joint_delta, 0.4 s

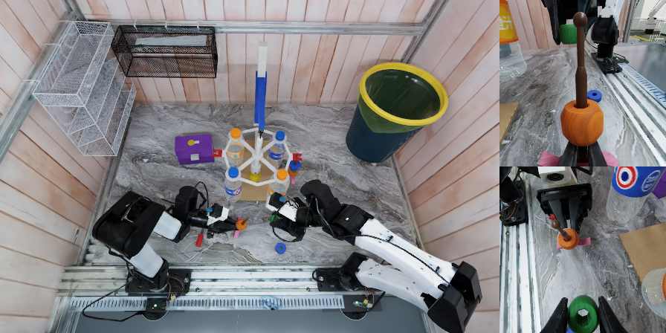R joints 44 55 37 -29 -24 -18, 147 -64 153, 17 74 -65, 96 -28 -7, 25. L joints -25 95 13 52 73 29, 151 55 82, -17 -98 -14, -99 17 0, 8. Camera -130 20 947, 50 -1 -86, -1 -100 1

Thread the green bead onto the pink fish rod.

R573553560599493505494 L500500500500500500492
